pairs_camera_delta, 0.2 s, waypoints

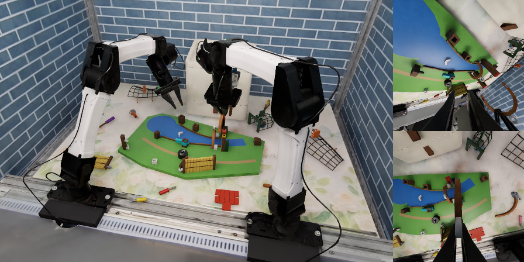R 90 -65 903, 11 58 81, 90 29 -32, 8. L -72 -103 1034, 43 83 35, 89 -44 -6, 24. Camera 704, 0 -79 -62

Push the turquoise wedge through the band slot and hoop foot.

R: position x=+19 y=+17 z=-30 rotation rx=-3.1 ry=-1.8 rz=-1.9 grip=-8 | L: position x=-1 y=+14 z=-7 rotation rx=+12.7 ry=+17.0 rz=+13.9 grip=+1
